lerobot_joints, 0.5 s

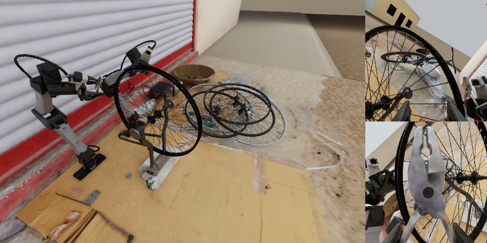R joints 5 64 118 -68 -44 30, 176 -78 542, 64 75 -16, 52 -58 -62, 58. L joints 19 62 87 6 68 -63, 250 128 579, 60 -77 19, -72 -42 55, 42. Camera 837 -520 887, -37 70 -61, 88 47 0
{"right_j1.pos": 4.7, "right_j2.pos": 63.8, "right_j3.pos": 118.5, "right_j4.pos": -67.8, "right_j5.pos": -44.4, "right_j6.pos": 29.8, "right_grip.pos": 62, "left_j1.pos": 18.6, "left_j2.pos": 62.1, "left_j3.pos": 87.3, "left_j4.pos": 5.9, "left_j5.pos": 67.6, "left_j6.pos": -63.4, "left_grip.pos": 45}

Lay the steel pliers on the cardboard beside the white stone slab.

{"right_j1.pos": -12.1, "right_j2.pos": 67.0, "right_j3.pos": 104.8, "right_j4.pos": -75.8, "right_j5.pos": -41.5, "right_j6.pos": 8.6, "right_grip.pos": 18, "left_j1.pos": 27.6, "left_j2.pos": 61.1, "left_j3.pos": 67.6, "left_j4.pos": -6.9, "left_j5.pos": 62.8, "left_j6.pos": -27.9, "left_grip.pos": 38}
